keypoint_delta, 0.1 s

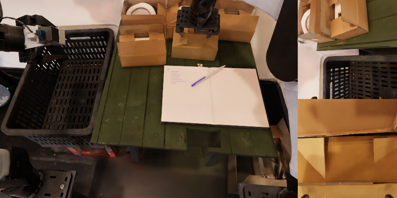R 130 464 524, 6 95 31, 99 -1 -16, 76. L -250 386 414, 59 63 51, -1 63 -78, 64. Camera 550, -3 85 52, 100 4 0

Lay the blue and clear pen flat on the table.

R502476487511503496495502494 L500500500500503496500497504
